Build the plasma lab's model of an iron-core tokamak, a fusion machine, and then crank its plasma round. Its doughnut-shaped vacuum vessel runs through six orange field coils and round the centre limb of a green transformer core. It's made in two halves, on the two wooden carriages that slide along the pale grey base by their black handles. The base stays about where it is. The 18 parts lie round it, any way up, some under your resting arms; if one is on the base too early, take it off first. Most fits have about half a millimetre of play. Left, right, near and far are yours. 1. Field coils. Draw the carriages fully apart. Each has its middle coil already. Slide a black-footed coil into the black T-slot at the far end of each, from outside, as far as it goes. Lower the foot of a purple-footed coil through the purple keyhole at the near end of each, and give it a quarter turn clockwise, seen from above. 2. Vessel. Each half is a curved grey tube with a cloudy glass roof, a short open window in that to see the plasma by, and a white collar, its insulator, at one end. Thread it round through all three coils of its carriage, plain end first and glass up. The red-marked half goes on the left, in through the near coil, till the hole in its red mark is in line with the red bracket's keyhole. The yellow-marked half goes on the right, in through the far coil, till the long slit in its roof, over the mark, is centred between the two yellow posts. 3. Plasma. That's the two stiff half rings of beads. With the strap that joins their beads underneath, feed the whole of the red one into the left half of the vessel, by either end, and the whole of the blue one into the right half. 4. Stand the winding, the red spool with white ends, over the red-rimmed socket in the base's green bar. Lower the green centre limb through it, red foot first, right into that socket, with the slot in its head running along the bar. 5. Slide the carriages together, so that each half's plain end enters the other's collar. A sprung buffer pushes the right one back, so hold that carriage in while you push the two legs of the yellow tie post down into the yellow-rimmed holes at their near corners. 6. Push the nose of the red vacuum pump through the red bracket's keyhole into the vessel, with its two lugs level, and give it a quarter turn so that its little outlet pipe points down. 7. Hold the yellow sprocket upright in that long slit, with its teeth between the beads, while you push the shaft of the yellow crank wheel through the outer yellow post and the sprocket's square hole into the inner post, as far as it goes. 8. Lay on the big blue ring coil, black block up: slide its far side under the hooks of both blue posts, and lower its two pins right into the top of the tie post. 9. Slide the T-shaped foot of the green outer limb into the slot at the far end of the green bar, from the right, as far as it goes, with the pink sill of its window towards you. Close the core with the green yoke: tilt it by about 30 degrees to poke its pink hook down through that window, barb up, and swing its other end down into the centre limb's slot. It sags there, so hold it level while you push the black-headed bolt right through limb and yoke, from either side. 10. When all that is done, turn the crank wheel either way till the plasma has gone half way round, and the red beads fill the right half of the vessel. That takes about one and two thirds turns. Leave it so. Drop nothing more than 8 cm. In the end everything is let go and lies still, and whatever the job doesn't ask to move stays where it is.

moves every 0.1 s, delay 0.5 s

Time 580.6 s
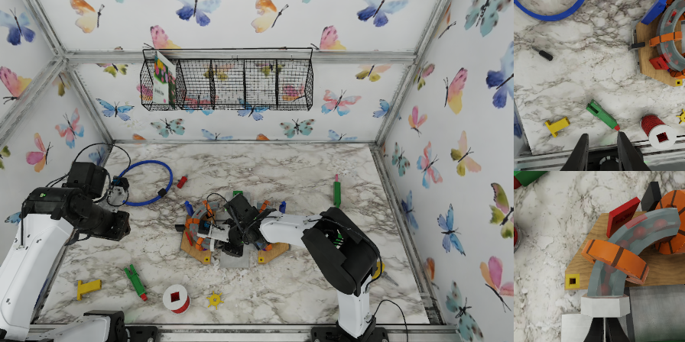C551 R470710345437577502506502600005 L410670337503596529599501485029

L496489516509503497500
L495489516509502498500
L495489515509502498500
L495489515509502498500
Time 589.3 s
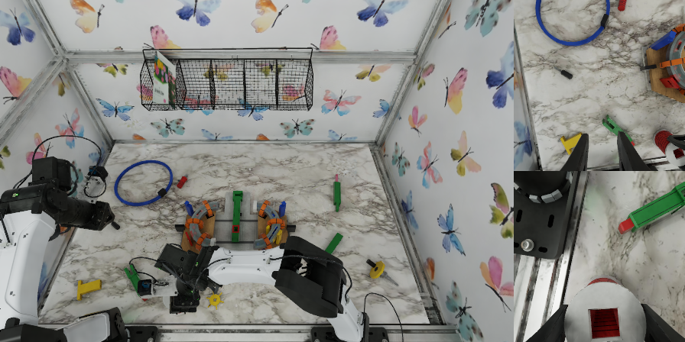C551 R444709306451587489482502598066 L401666344506591540599500485029

hold
hold
hold
R500499500
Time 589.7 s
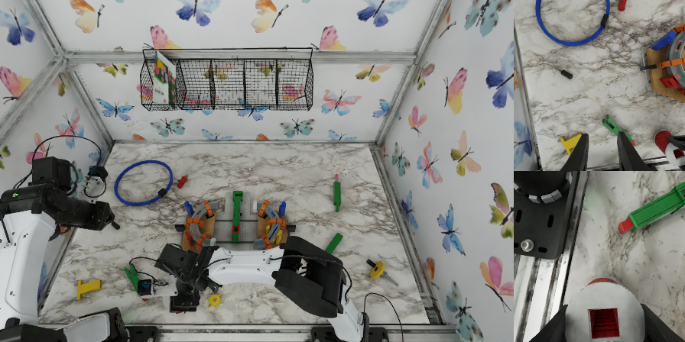C551 R444709306451587489482502598066 L401666344506591540599500485029

R500497500
R500491500
R501485501
R506476506498502500490
R512468512497503500490
R522463519495505500490
R528457525493507501490
R530453526493507503490
R532453523492506504490
R534457518491505504490
R537461515490505504490
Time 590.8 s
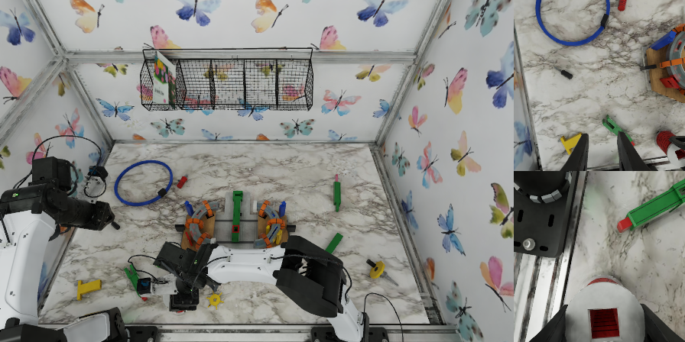C551 R446707307454588489484504599066 L401666344506591540599500485029

R530469507492503503490
R533471503492503503490
R536472502491503503490
R542470504489504503490
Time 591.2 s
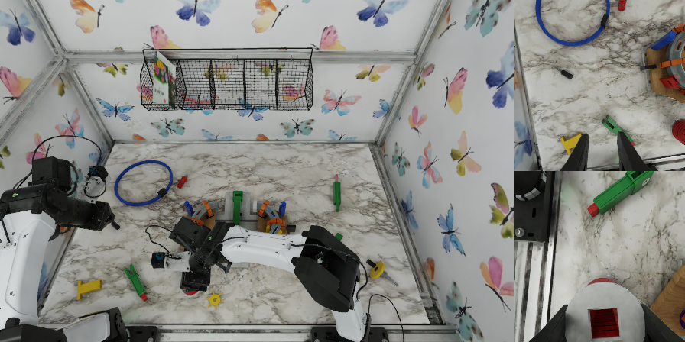C551 R455698319452587489496510599066 L401666344506591540599500485029

R534472503491503504490
R533473505493502504490
R534476505494501504490
R533477504494501504490
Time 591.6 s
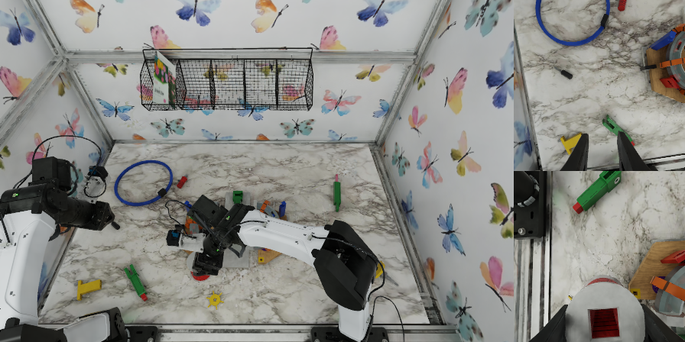C551 R463691324450586487503517599066 L401666344506591540599500485029

R527482515499499503490
R520487522503496503490
R513491523505494502490
R508496529507493501490
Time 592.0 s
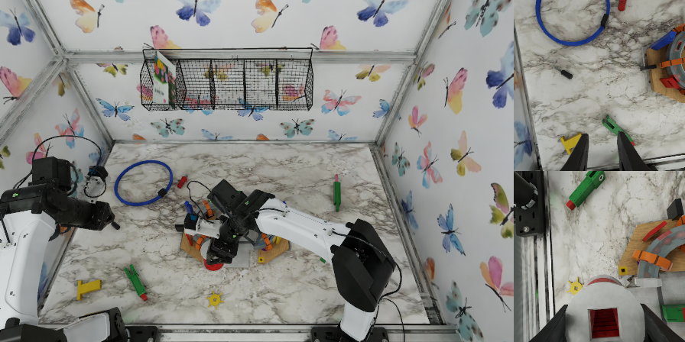C551 R471686330447584487510522597066 L401666344506591540599500485029

R506503532508492500490
R506507536510491498490
R507503526508492498490
R508503528509492498490
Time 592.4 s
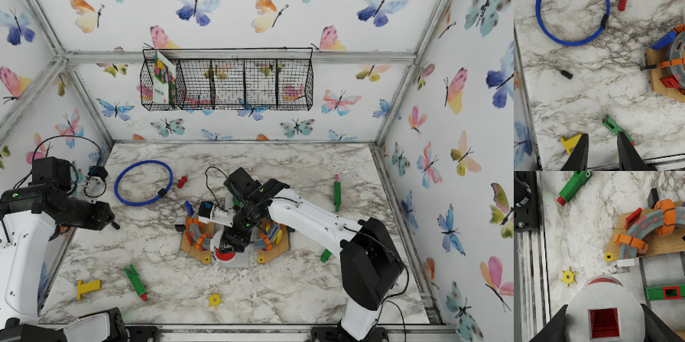C551 R479683339446583490513520597066 L401666344506591540599500485029

R510504529509492497490
R510504528509493498490
R510505522507495497490
R509504514505495498490
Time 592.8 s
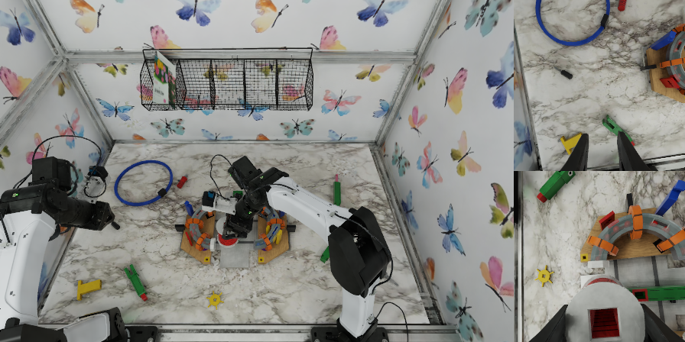C551 R479687351448585493508513599066 L401666344506591540599500485029

R505501508504496499490
R504502505503497500490
R504506503502498501490
R503511502
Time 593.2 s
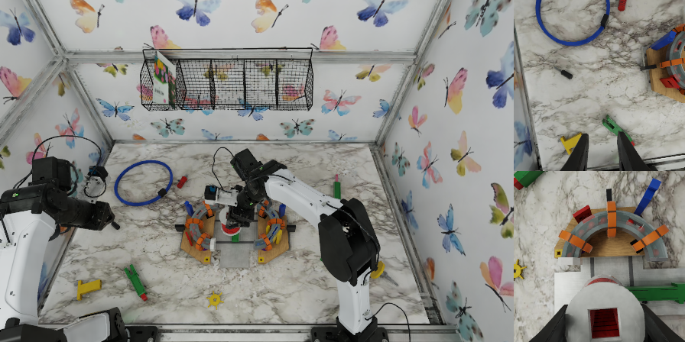C551 R481691360450587497504505600066 L401666344506591540599500485029

R505513500
R505513498
R505511499
R504509499
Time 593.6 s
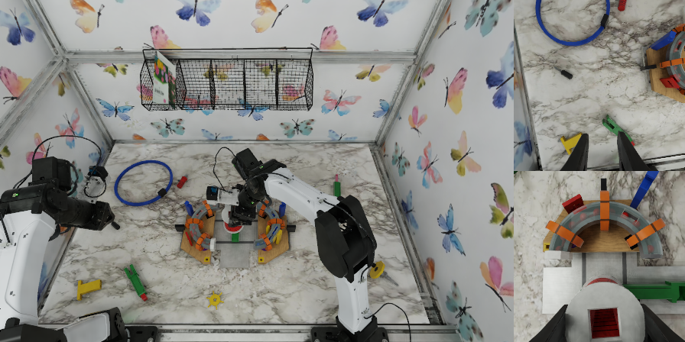C551 R481692362451587499501502600066 L401666344506591540599500485029

R504510499
R505508498
R505508497
R505508497
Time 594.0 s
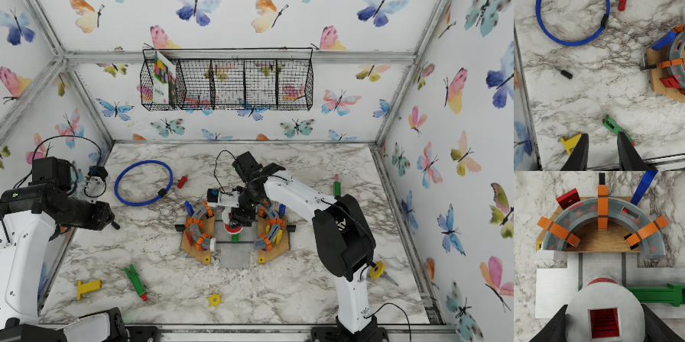C551 R481696362451587499501501600066 L401666344506591540599500485029

R505506498
R505504497
R505502497
R506501497
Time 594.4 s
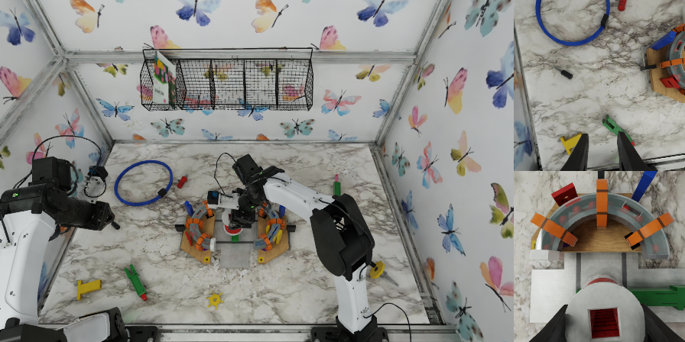C551 R481698363451587500501501600066 L401666344506591540599500485029

R506502497
R506502496
R505501496
R503499497
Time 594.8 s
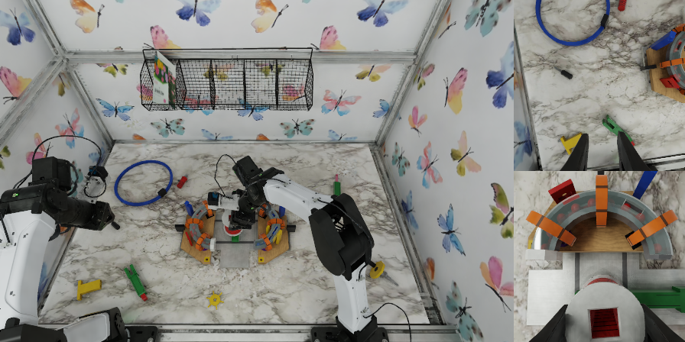C551 R481700363450587500501501600066 L401666344506591540599500485029

R501497498
R500496498
R500496497
R499496497
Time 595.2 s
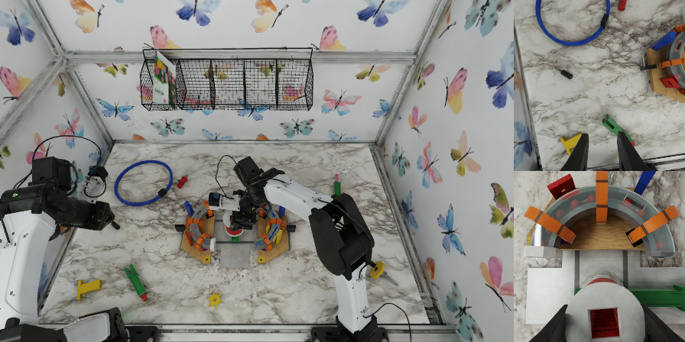C551 R482701362451587499501501600066 L401666344506591540599500485029

R500496498
R500496498
R500496499
R500496500
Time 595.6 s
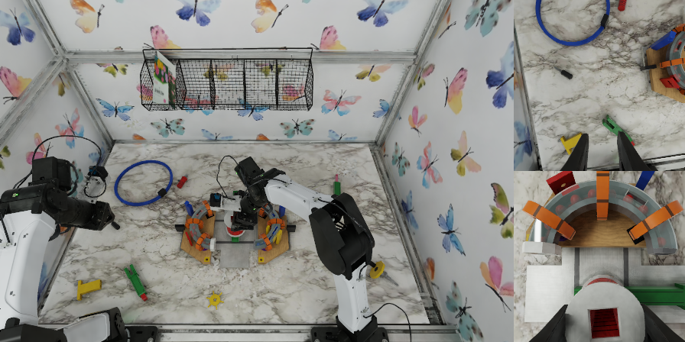C551 R483701363451587499500501600066 L401666344506591540599500485029

R500496500
R499497501
R499497501
R499497501
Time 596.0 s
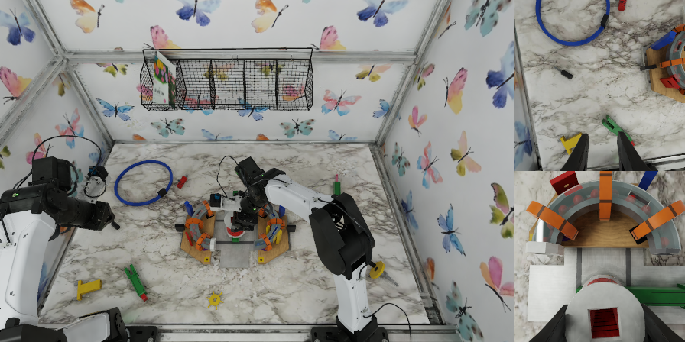C551 R483701362451587498500502600066 L401666344506591540599500485029

R499498501
R499498500
hold
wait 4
R500501501500502500490
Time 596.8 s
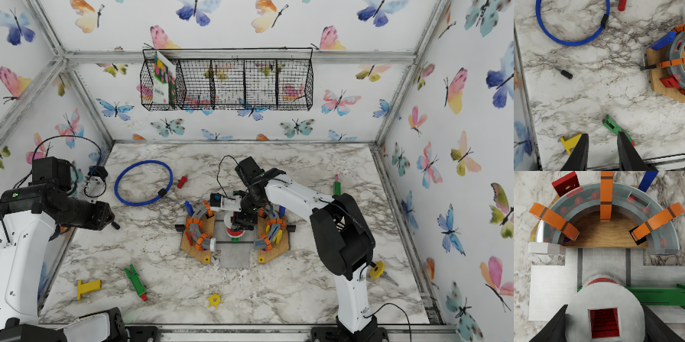C551 R483700362451587498500502600066 L401666344506591540599500485029

R500502502500505500490
R501502502500508500490
R501503503500510500490
R501503505501508500490
R500503506502506499490
R500503506502504499490
R500504505502503499490
R501504504
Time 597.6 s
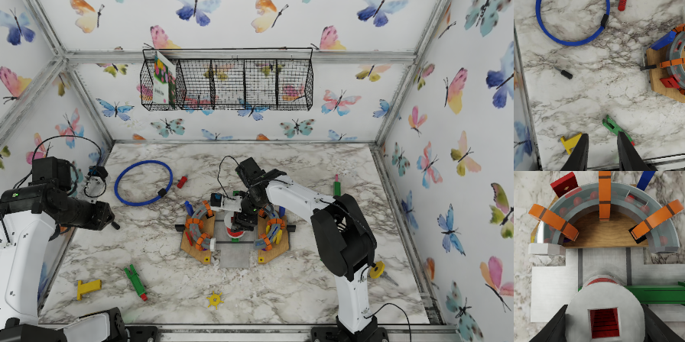C551 R483701361450587499504504600066 L401666344506591540599500485029

R501505503
R501504503
R501504503
R500503504
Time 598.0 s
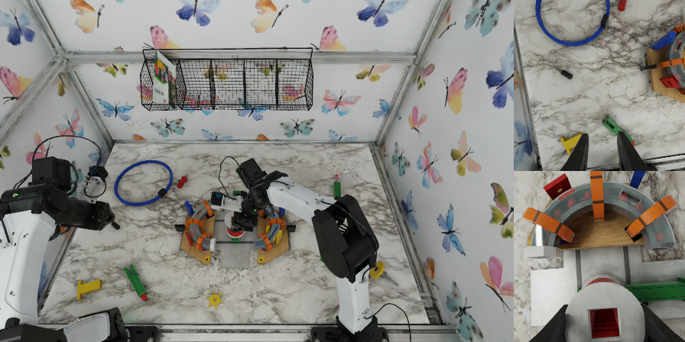C551 R483701362450586501508504600066 L401666344506591540599500485029

R500502504
R501503504
R501503504
R501503503
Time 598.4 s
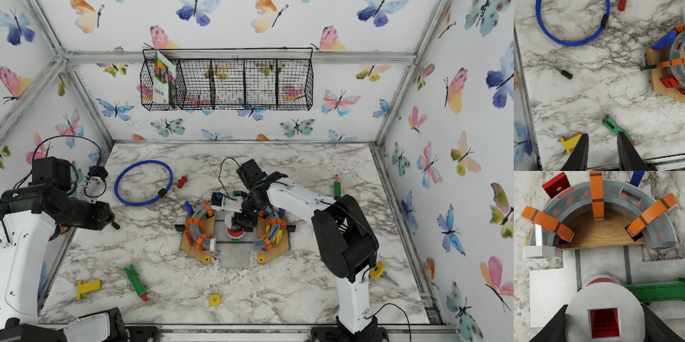C551 R483701362449586501508504600066 L401666344506591540599500485029

R500502502
R500502501
R500502500
R500502500
R501502500
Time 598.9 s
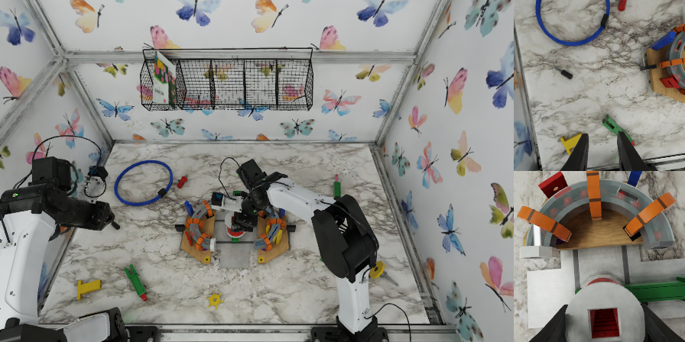C551 R483702362450586502509503600066 L401666344506591540599500485029

R501502500
R500502500
hold
R501502500
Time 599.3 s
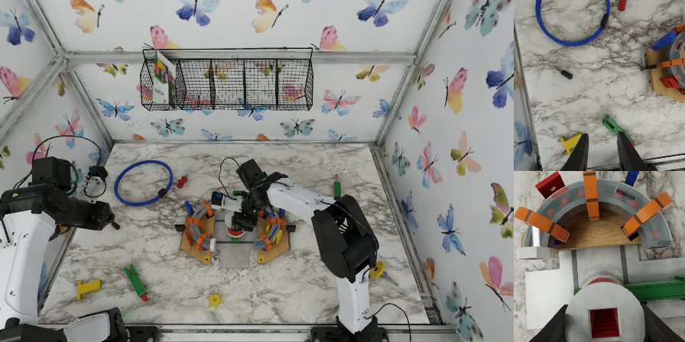C551 R483702363450586503510502599066 L401666344506591540599500485029

R501502500
R501502500
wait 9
R500501500500500499526
R500500500500500500526
R500500500500500500523
R499499498
R498497498
R498497498
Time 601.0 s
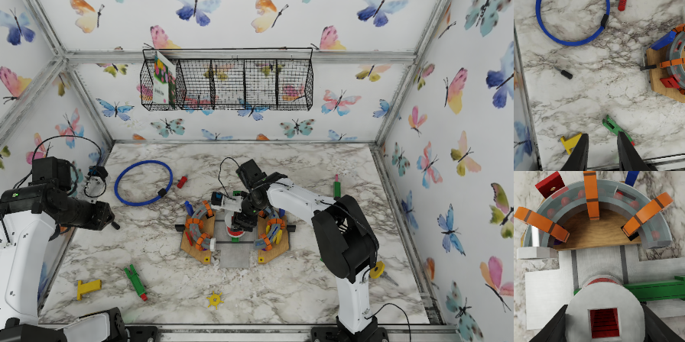C551 R483702363450587504510502599067 L401666344506591540599500485029

R497497497
R498497497
R498497498
R498497498
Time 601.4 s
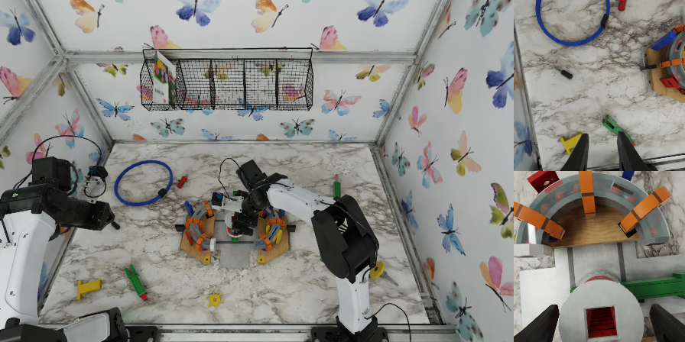C551 R484702363451587505511500599090 L401666344506591540599500485029

R498497498
R498497499
R499497500
R499497501
R499498502
R499499501
R500499501
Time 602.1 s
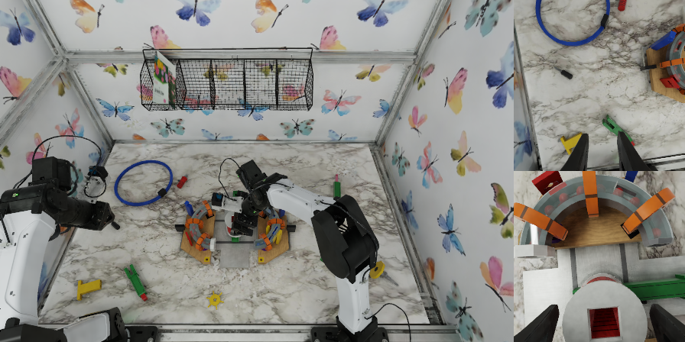C551 R484702362451587504510502599090 L401666344506591540599500485029

hold
hold
R501498500 L500504500498499499519
R502497500 L499507501497497499519
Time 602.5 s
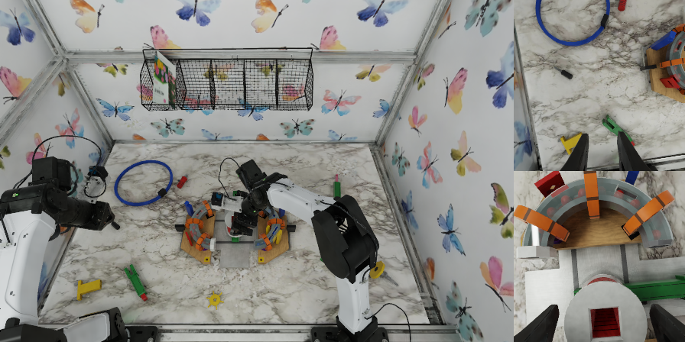C551 R483702363450587503510502599090 L401666344506591540599500485029

R505492500 L498516501492493496510
R508486500 L497523500487489494500
R514478501501501500500 L496530499483486493500
R521470502501503500500 L495534496481484492500
R531466506501507500500 L495531493481483493500
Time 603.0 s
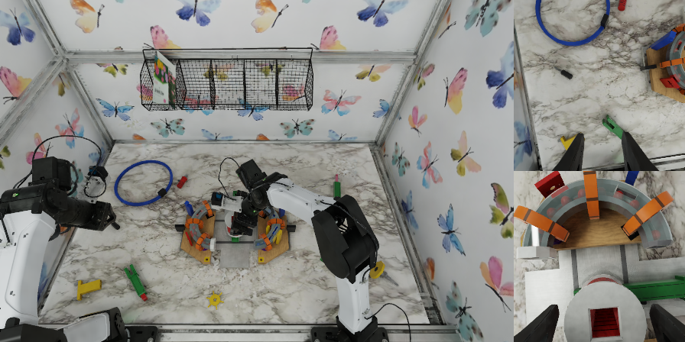C551 R483702362450587503510502599090 L401666344506591540599500485042

R538467508500511500500 L496529490482484494500
R537474507500512499500 L497525489484486495500
R539479506499514498500 L498523488484487495500
R541483505498516498500 L498523487484487495500
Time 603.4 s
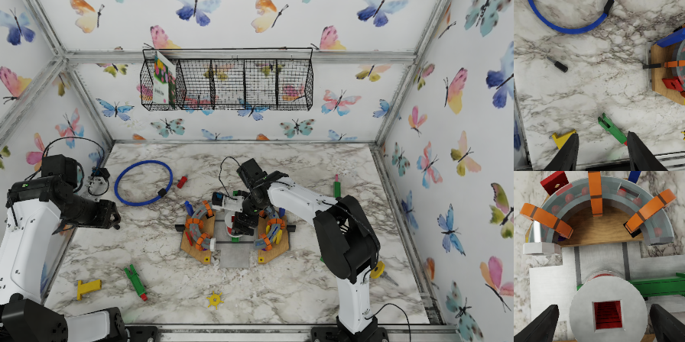C551 R485700362451587502510503600090 L400673346509595530600493494047

R546485505497518497500 L499524486483487495500
R537492502497515497500 L500518487487490497500
R537495499496515496500 L500518486486490497500
R540497497496517495500 L500519485485489497500
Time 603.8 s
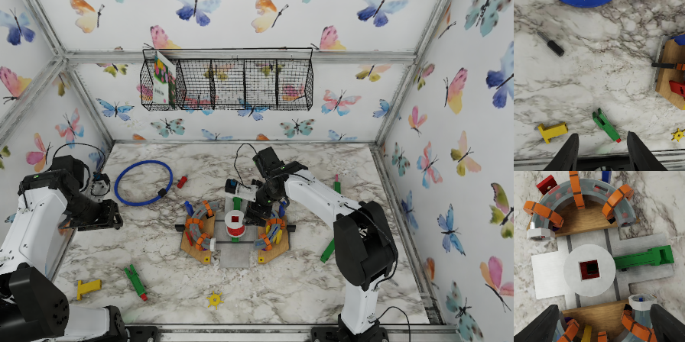C551 R496689366451586509520501598090 L399681345512598516599487510047

R546494497496519495500 L499522484483488496500
R551491496497521496500 L500523483481488496500
R552490495497522496500 L500523481480487497500
R548493492496521496500 L501521480481488497500
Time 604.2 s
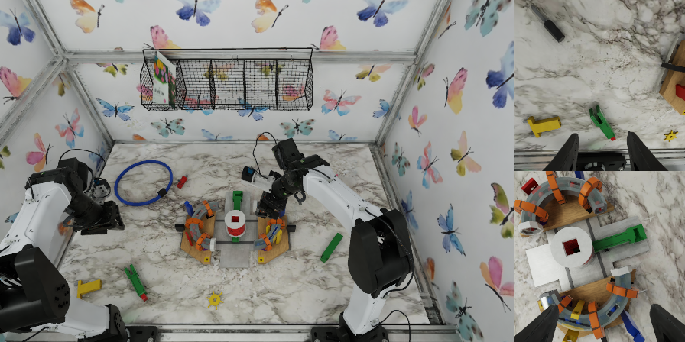C551 R507682368452586516533501594090 L398686344514599507597485521047

R548494490496521496500 L501520479480487497500
R548496488495522496500 L501520477480487497500
R546497487495521496500 L502519477480487498500
R546496485496521497500 L503518476479488498500
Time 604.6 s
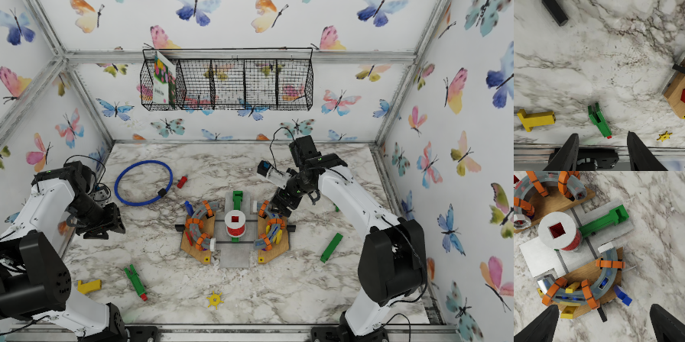C551 R520678368456587523549502587090 L398692343517598495593485533048

R546497483496522497500 L503517475479487498500
R543499482495521497500 L503516475479488498500
R542498480496521497500 L504516474481489499500
R542499478495522497500 L505515474482491499500
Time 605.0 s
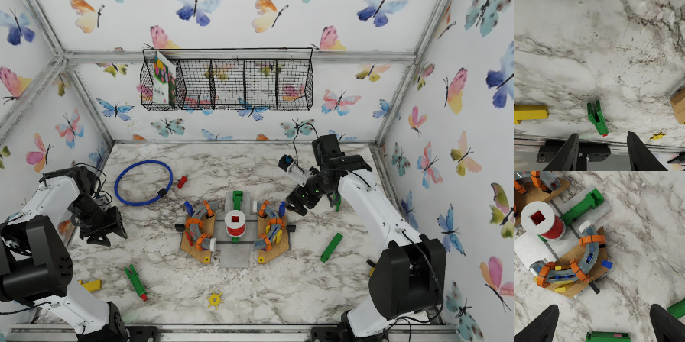C551 R531674367462588529563502578090 L398697341521597486589487544048

R539501478495520497500 L505513475484493499500
R539500476495522497500 L505513478487495499500
R537501475495522497500 L505513480489496500500
R534503475495521498500 L505512482491497500500
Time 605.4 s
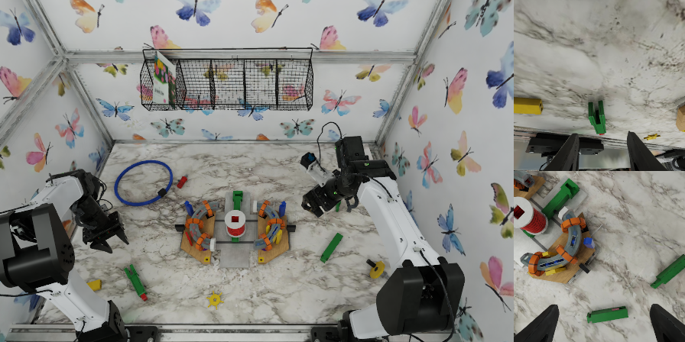C551 R545669363469588535578502563090 L398703338525593474583493556048

R530503477496519498500 L504509485493498500500
R525505479496516498500 L504507486494499500500
R521506482496514498500 L504505487494499500500
R518507484496512498500 L504504487493500500500
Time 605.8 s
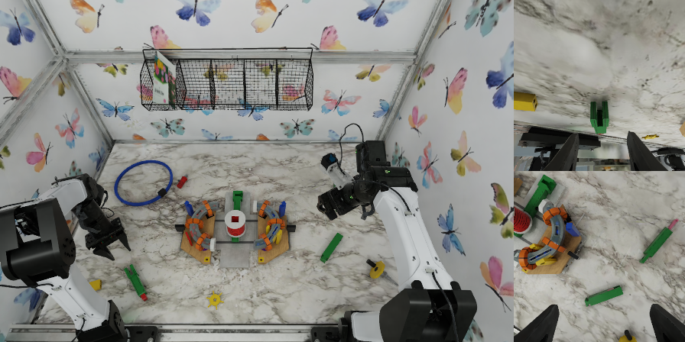C551 R556666357477589539588502547090 L399707334527591468580497560048

R516507486496511498500 L504503487493500499500
R514507488496510498500 L504502487493500499500
R513507489496509498500 L504502487493500499500
R513507489497509498500 L504502486493500499500
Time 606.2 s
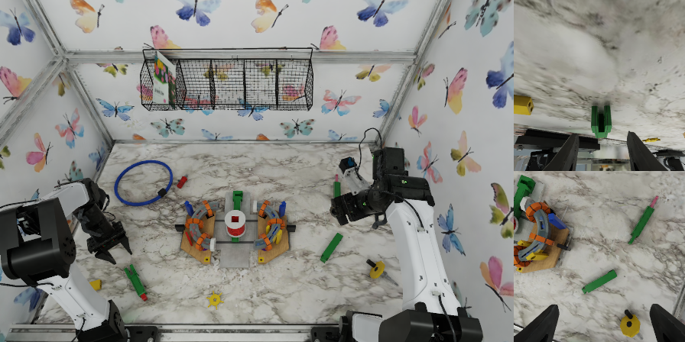C551 R562665352482589542594502535090 L400709333527590467579498561048

R513507489497509498500 L504501486493500499500
R513506489497509498500 L503501488494500499500
R510507492497507498500 L503499491495500500500
R508508494497506498500 L502498493496500500500
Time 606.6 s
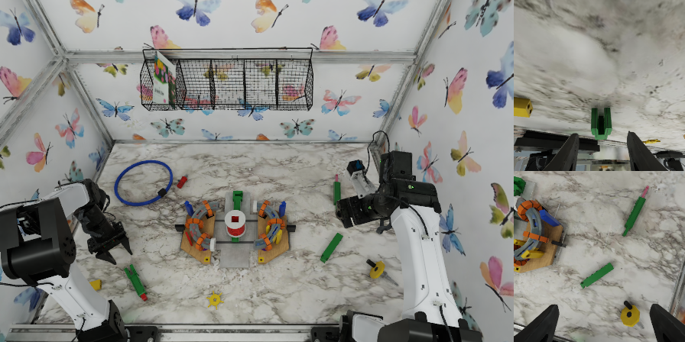C551 R565664349486590542596502528090 L399710333527591468579498561048

R507508495497505499500 L501498495
R507508495498505499500 L501499497
R506507495498504499500
R505507496498504498500
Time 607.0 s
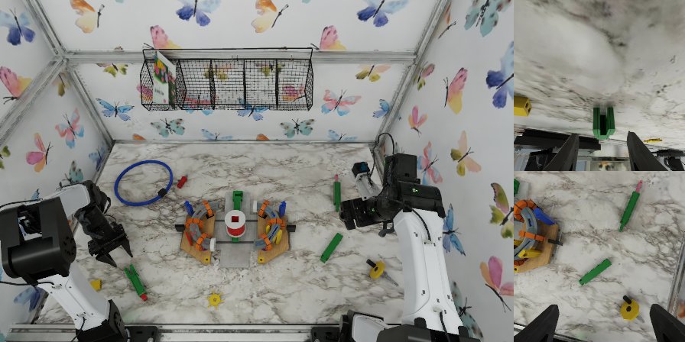C551 R567664346488590542597502523090 L400710331528589465579500562048

R505505498498503498500
R504503499
R502502500
hold
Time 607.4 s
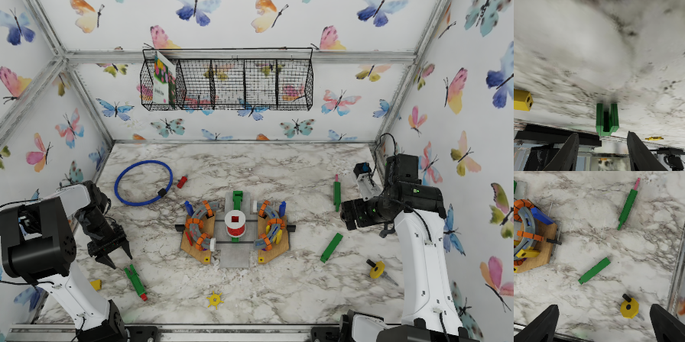C551 R568664346488590542598503522090 L400710330528588462578501562048

hold
hold
hold
L502503499
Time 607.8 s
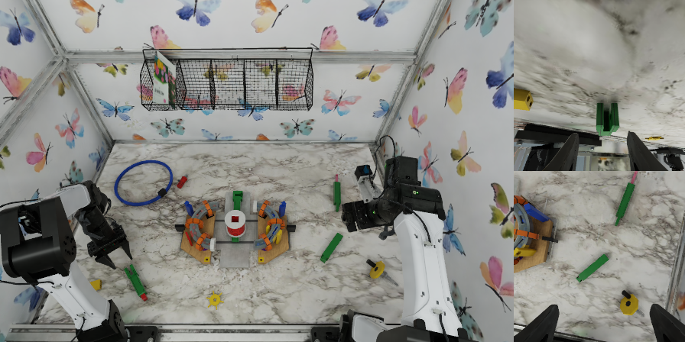C551 R569665345491591540598501519090 L400710330528588462578502562048

L505506497
L508512494
L509515496
L509515499504499501500
L505510504505499501500
L503508506506499501500
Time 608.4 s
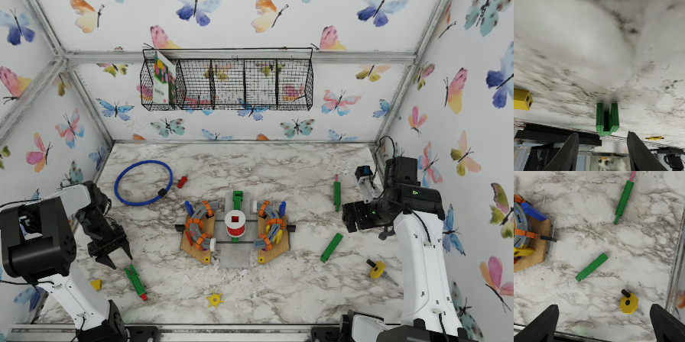C551 R569666345491591540598501518090 L401710328528588461579502562048

L502507507506499501500
L503508505506499500500
L503508505505499500500
L502506506505499500500
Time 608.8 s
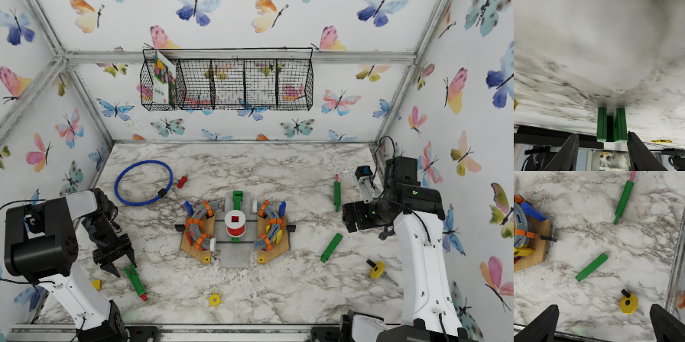C551 R569666345491591540598501518090 L404715324528586457579505561048

L503506507505499500500
L503507505505499500500
L503505505505499499500
L502503506504499499500
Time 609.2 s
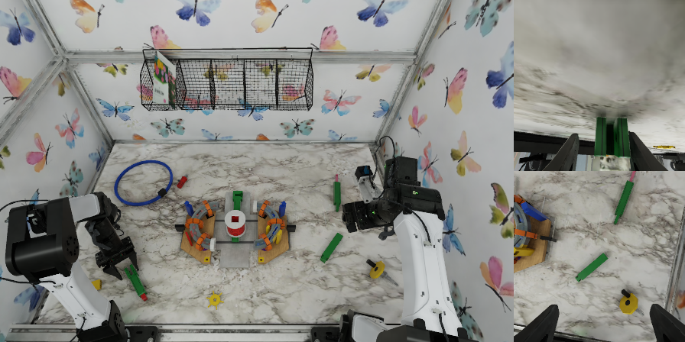C551 R569666345491591540598501518090 L405717323527587458579505561048

L501501508505499499500
L501500508504499500500
L501500508504499500500
L501500507504499499500
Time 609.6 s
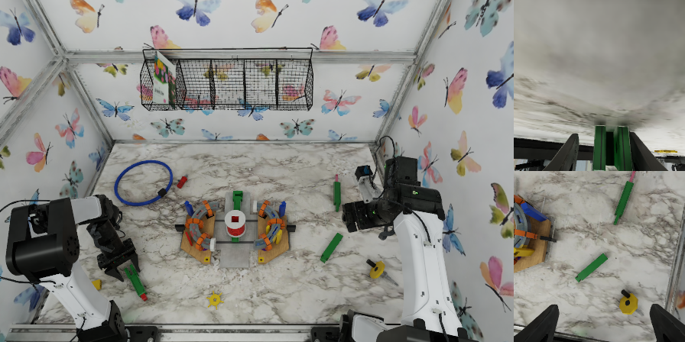C551 R569666345491591540598501518090 L405719323527587459579505561048

L500500507504499499500
L500499505503499500500
L499499504
L499499503
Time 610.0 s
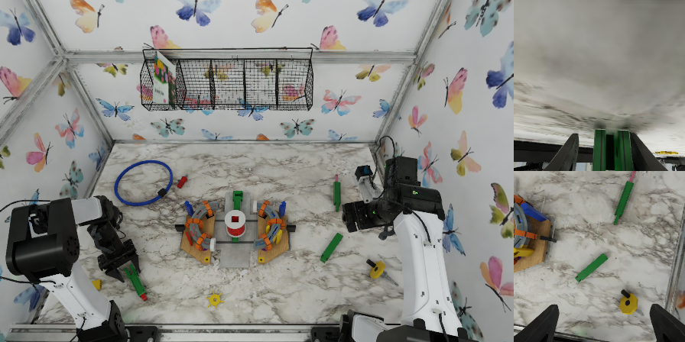C551 R569666345491591540598501518090 L405719323527587459579504561048

L499499503
L499499502
hold
hold
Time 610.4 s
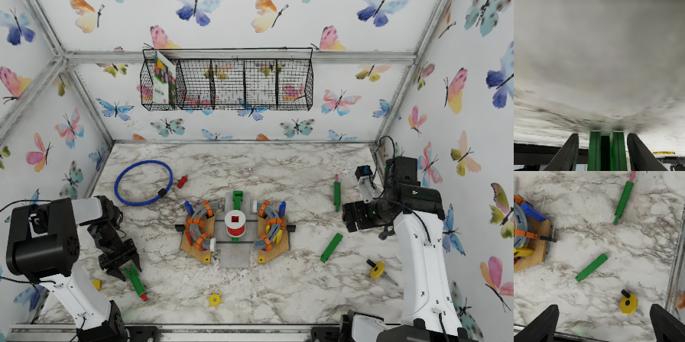C551 R569666345491591540598501518090 L406720324528588461579503561048

hold
L500499499500500500460
L500499499500500500460
L500499499500500500472
